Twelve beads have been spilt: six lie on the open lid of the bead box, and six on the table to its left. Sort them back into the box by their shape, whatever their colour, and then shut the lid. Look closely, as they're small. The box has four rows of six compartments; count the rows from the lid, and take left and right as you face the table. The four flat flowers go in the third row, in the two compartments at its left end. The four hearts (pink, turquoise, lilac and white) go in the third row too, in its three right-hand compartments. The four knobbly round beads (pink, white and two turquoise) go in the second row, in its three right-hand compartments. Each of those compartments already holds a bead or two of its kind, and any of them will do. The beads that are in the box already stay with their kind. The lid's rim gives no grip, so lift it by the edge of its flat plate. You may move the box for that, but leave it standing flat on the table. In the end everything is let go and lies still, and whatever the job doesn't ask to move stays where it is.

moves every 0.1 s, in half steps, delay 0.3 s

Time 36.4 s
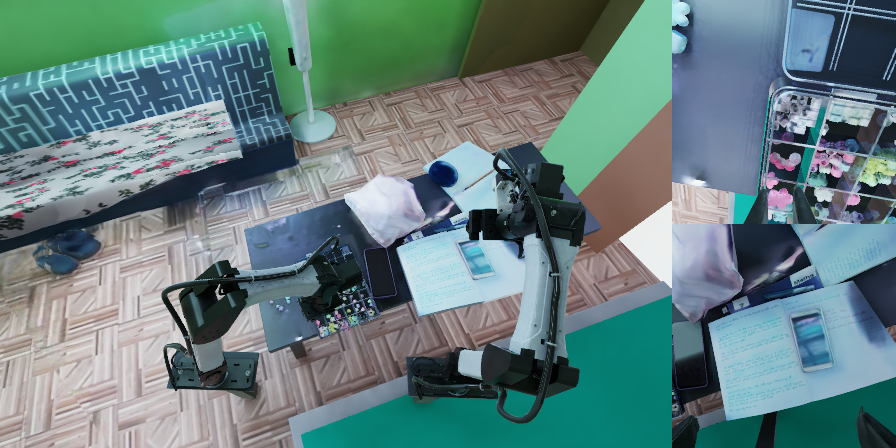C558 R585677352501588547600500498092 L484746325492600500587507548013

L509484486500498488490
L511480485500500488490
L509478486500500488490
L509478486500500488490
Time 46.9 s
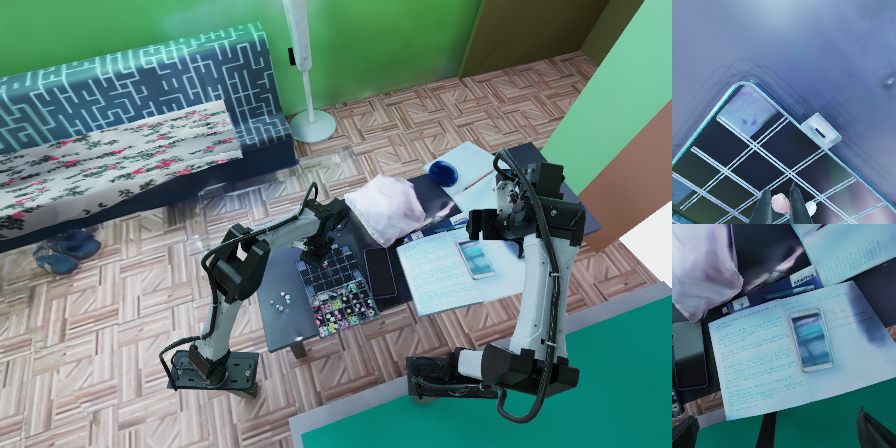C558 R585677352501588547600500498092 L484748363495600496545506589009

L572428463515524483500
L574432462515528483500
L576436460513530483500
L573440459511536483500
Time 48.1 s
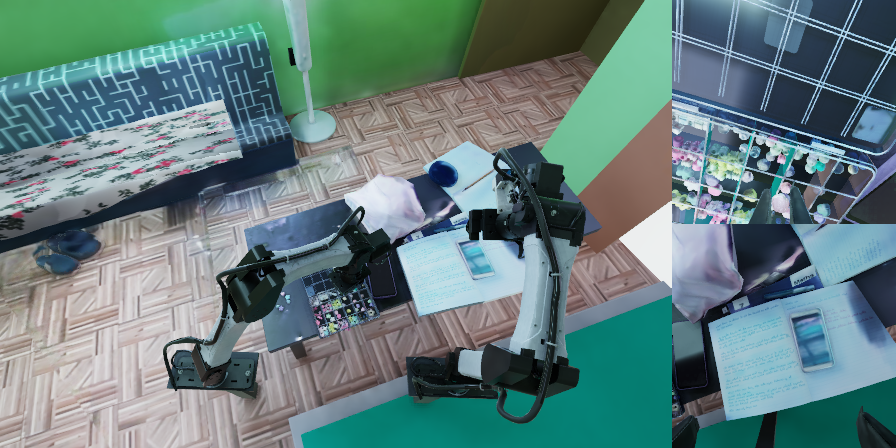C558 R585677352501588547600500498092 L505743341495600498582505558009

L534476495506524489500
L532478498505518487500
L532480498505514487500
L530482496506512489500
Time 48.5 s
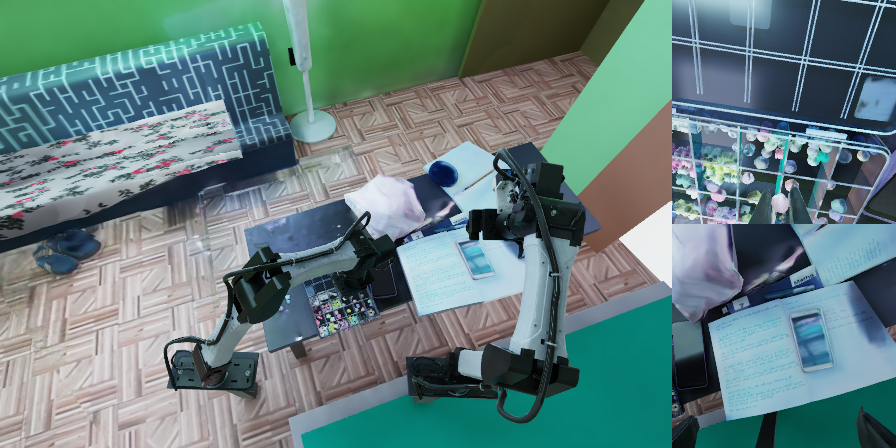C558 R585677352501588547600500498092 L507745340494600498589507546009

L528486496506508489500
L528490496506506489500
L525486495506506489500
L521484492504506491500
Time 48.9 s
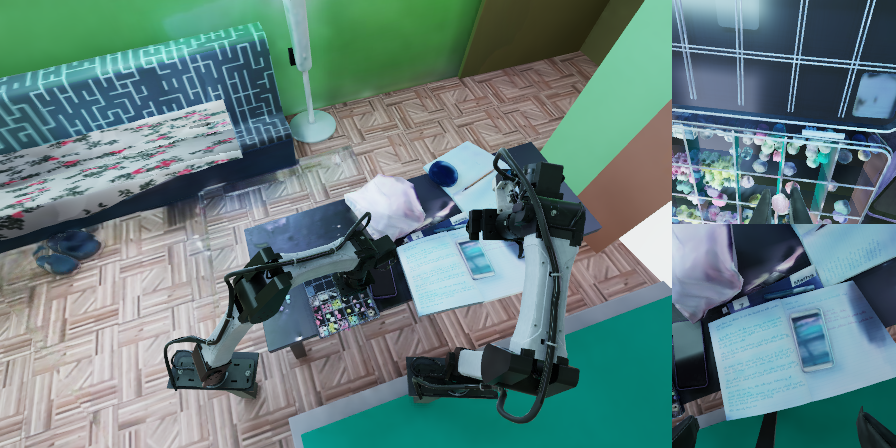C558 R585677352501588547600500498092 L507746340493600498591507542009

L518484490504506491500
L518484490504506491500
L518484490502506491500
L518482490504506491500
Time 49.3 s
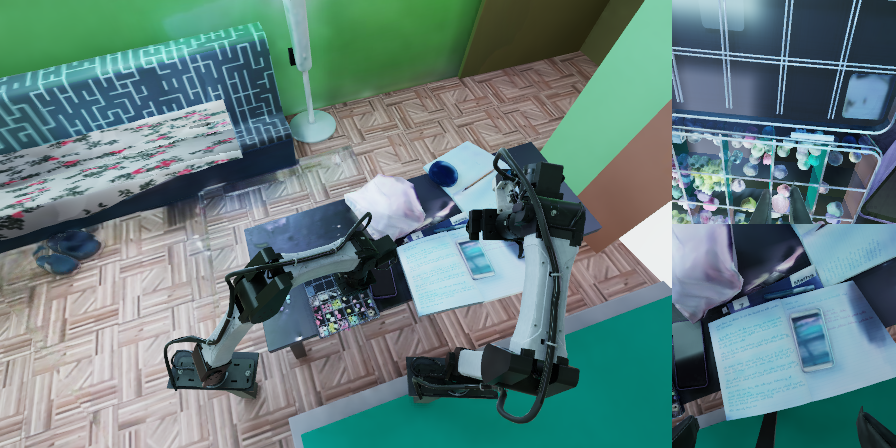C558 R585677352501588547600500498092 L508746340495600499591505541009

L517482492503504493500
L511482496503502493500
L508480500503500493500
L507480503
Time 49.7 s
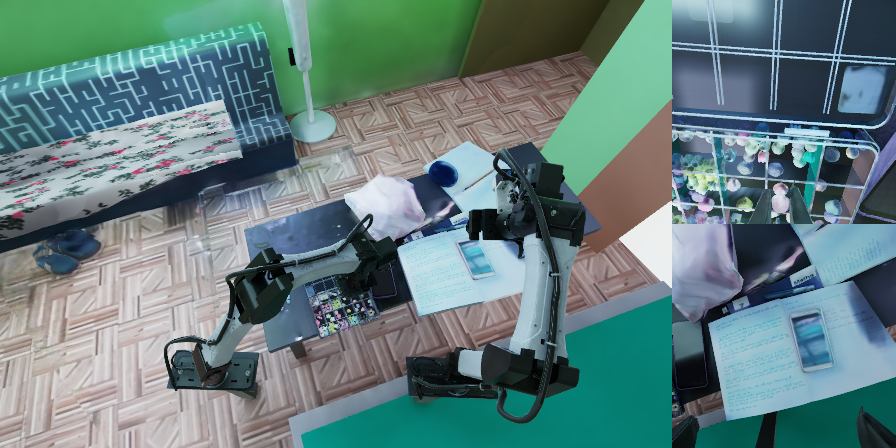C558 R585677352501588547600500498092 L509747339496600499592504540009

L504482501
L504484501
L502492500
hold
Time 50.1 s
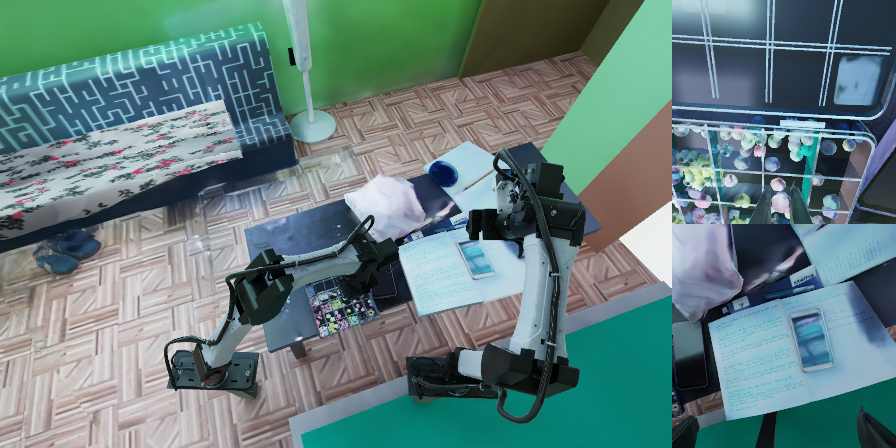C558 R585677352501588547600500498092 L510746339497600500592503539009

hold
hold
hold
hold
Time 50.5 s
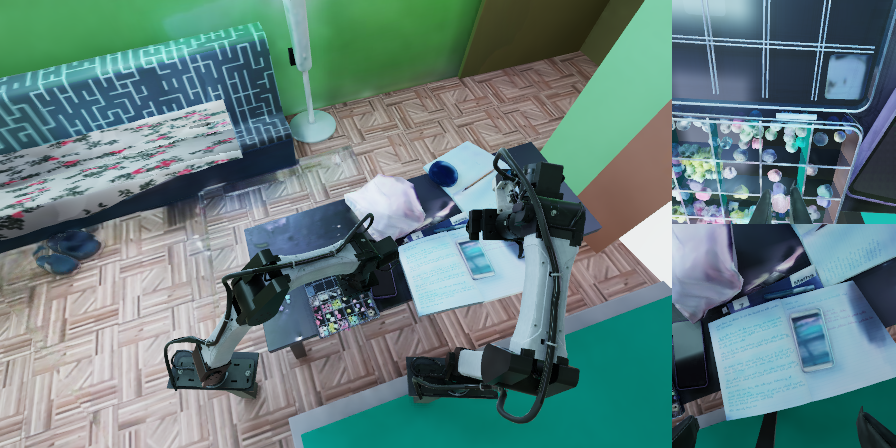C558 R585677352501588547600500498092 L510745339499600501592501539009

L500500500500500500514
L500500500500500500511
L500500500500500500506
hold
hold
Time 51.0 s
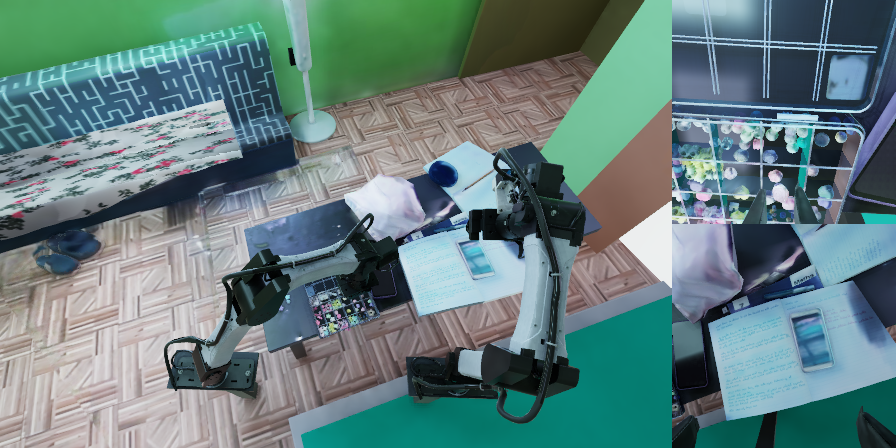C558 R585677352501588547600500498092 L510745339499600501592501539017

hold
L509480506503500495500
L518462511506500489500
L511444516506506491500
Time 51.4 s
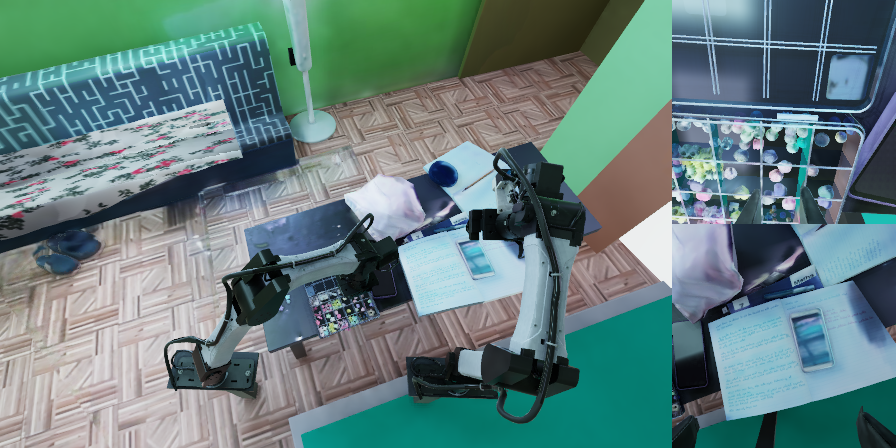C558 R585677352501588547600500498092 L510745339499600501592501539021

L504432522504512491500
L484440542505520493500
L465450560505526495500
L456464566504526497500
L447476570504528497500
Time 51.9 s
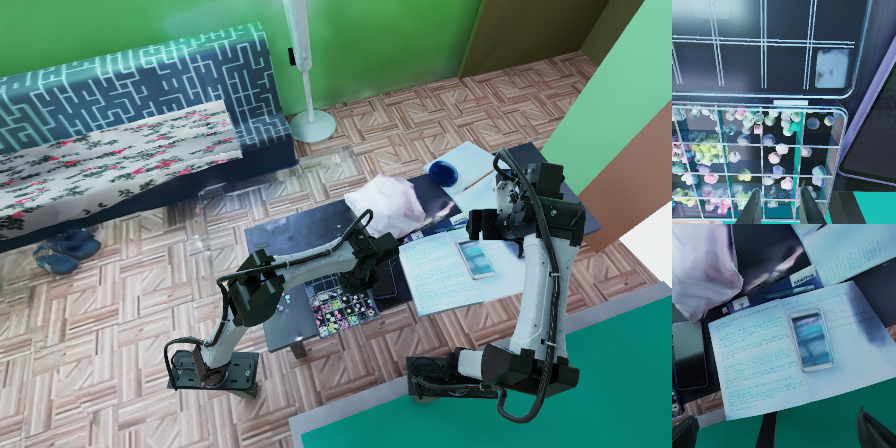C558 R585677352501588547600500498092 L511738339502600502594498534021

L445486568504534499500
L446492556502530500500
L443506552501534504500
L445516550501538504500
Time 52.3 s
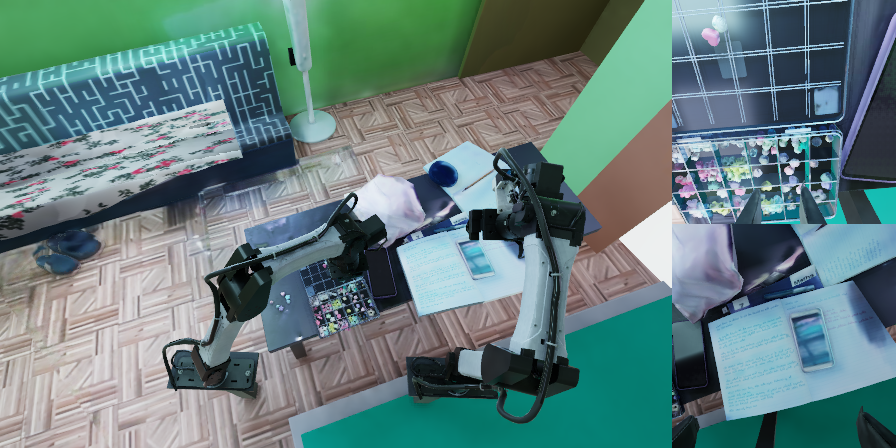C558 R585677352501588547600500498092 L504734348503600502597496525021

L449522549501542504500
L450524547501544504500
L461526539500546502500
L466528531501546504500
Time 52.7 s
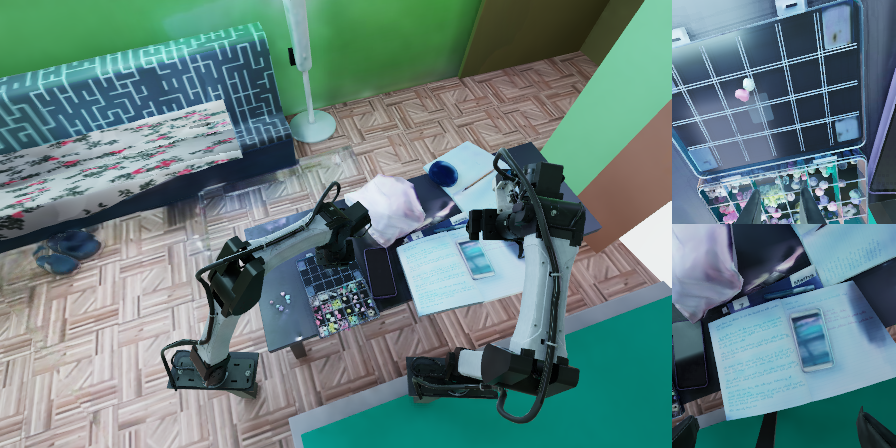C558 R585677352501588547600500498092 L496735356503600502599497510021

L472530524501546504500
L475532519499546504500
L478532515499546506500
L482534514499544506500
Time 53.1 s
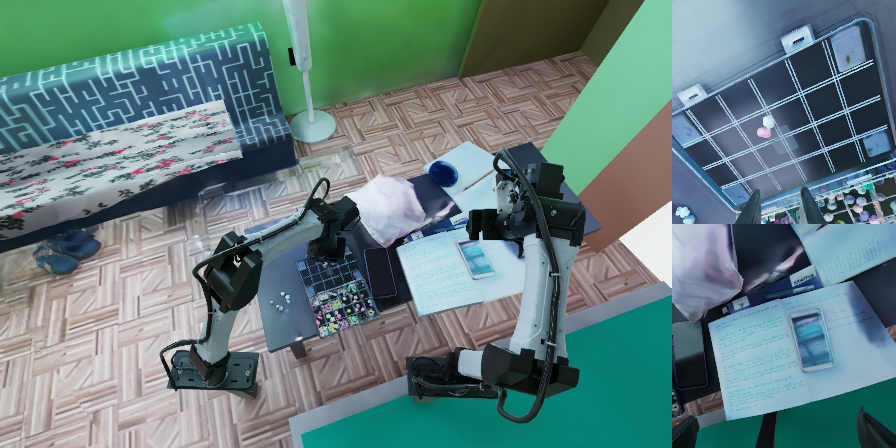C558 R585677352501588547600500498092 L491738361503600502599497489021

L484528511499532506500
L486530509497522507500
L486532509497516507500
L486536509497510505500
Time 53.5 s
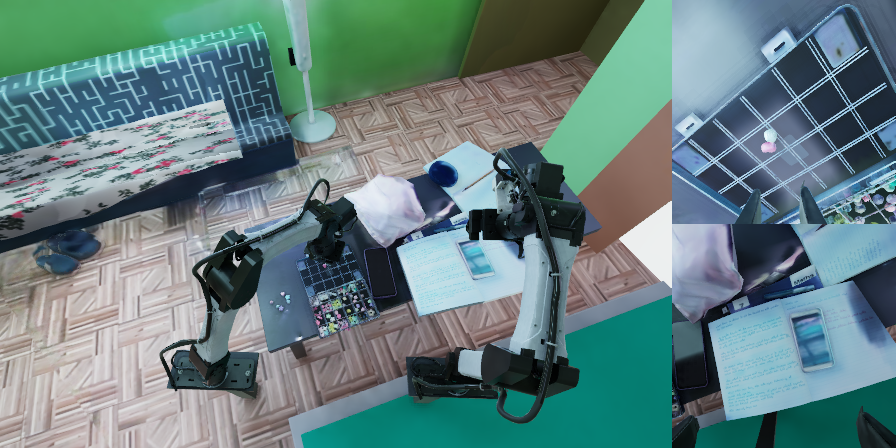C558 R585677352501588547600500498092 L490741362504600503594497467021

L483538508497506507500
L483538508495502507500
L484536509495500507500
L486534509495500507500
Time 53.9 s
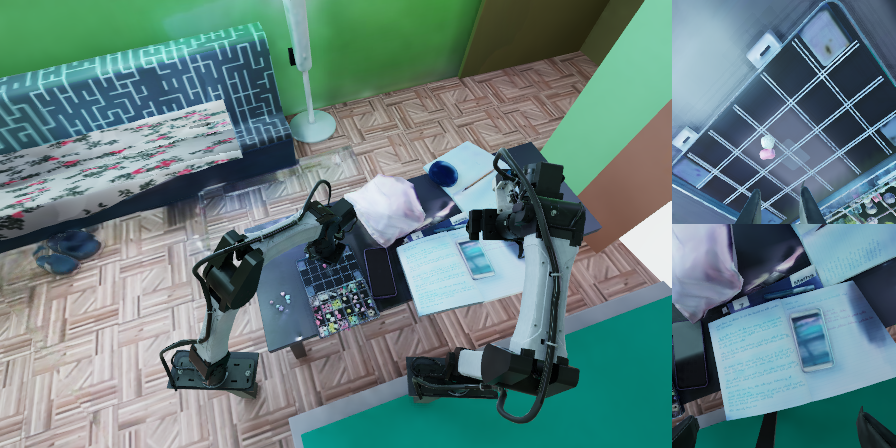C558 R585677352501588547600500498092 L490742362504600503591497459021

L483534508495500507500
L483534508495500507500
L483532508495498507500
L483530508495498507500
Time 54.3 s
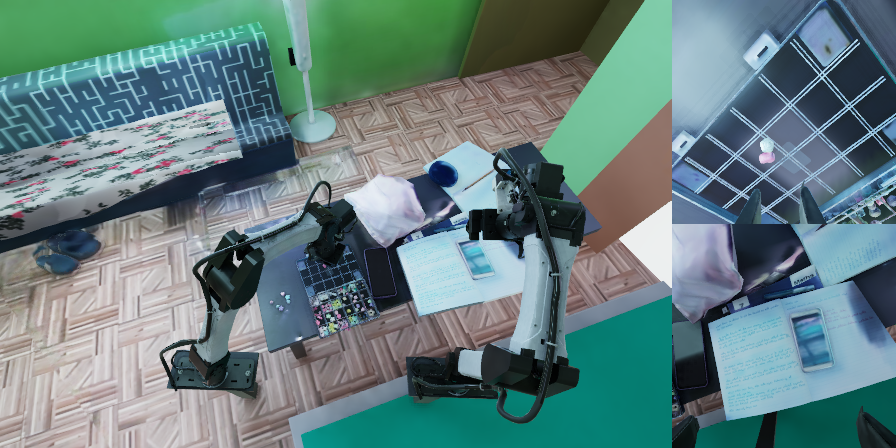C558 R585677352501588547600500498092 L490743362505600503591497458021

L483530508495498507500
L485528507495498507500
L491518504
L496508503
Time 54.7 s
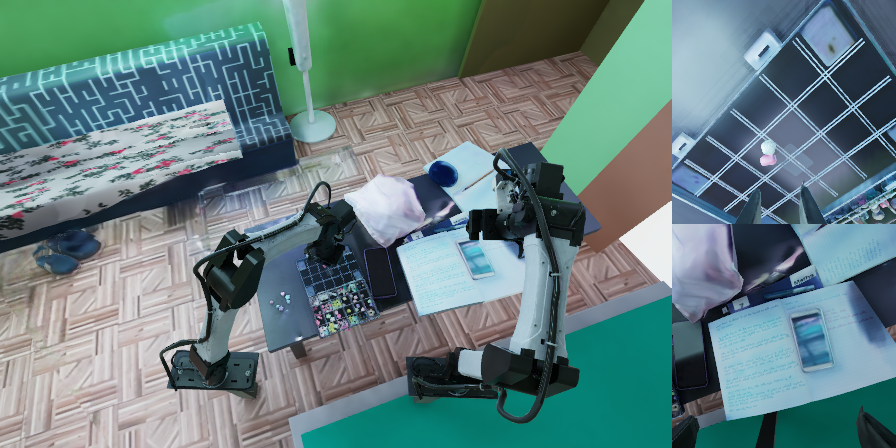C558 R585677352501588547600500498092 L489744363504600503591497458021

hold
hold
hold
hold
